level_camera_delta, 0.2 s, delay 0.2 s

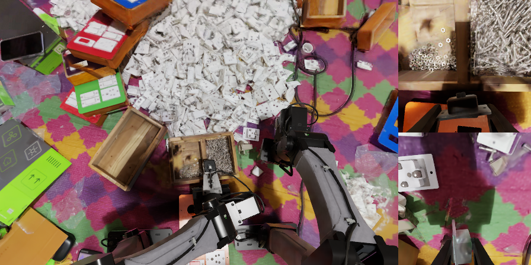R 232 709 107, 2 100 6, 98 -1 -22, 26. L 30 713 2, -8 92 38, 99 4 11, 56. Camera 769, 0 97 25, 100 0 0

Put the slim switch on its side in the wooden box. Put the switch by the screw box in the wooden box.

R500492502501499500474 L504470496502499497459
